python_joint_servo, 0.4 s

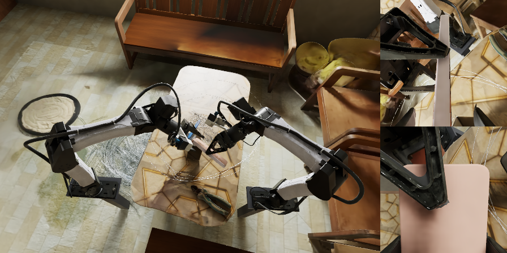R joints 42 83 72 -58 -56 7, 124 -93 508, -42 75 -51, 50 -27 -82, 79. L joints -57 95 77 -21 45 68, 147 -38 515, -28 -85 -45, -65 51 -56, 56. Camera -180 -16 1241, 48 1 -88, 6 -100 2
right.servo_j([0.741, 1.456, 1.249, -1.008, -0.986, 0.125])
right.gripper.move(0.079)
left.servo_j([-0.987, 1.653, 1.346, -0.374, 0.784, 1.190])
left.gripper.move(0.056)

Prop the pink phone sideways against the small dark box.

right.gripper.move(0.038)
left.servo_j([-0.987, 1.653, 1.345, -0.372, 0.784, 1.190])
left.gripper.move(0.013)
